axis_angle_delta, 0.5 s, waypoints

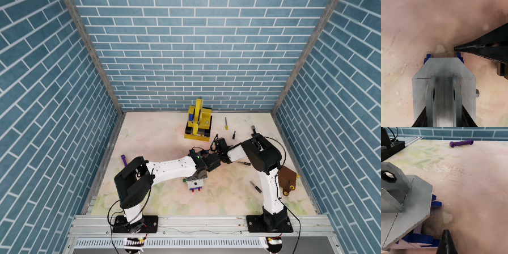R 300 20 19, -17 92 -34, 98 18 0, 0. L 217 36 79, 34 6 -94, 18 -98 0, 33. Camera -130 62 874, 64 -1 -77, 0 -100 1

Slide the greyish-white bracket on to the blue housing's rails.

right position: 0.0 0.0 0.0
left position: 0.3 -0.4 0.0; rotation: -0.07 -0.66 -0.75 0.2; gripper: 2.1
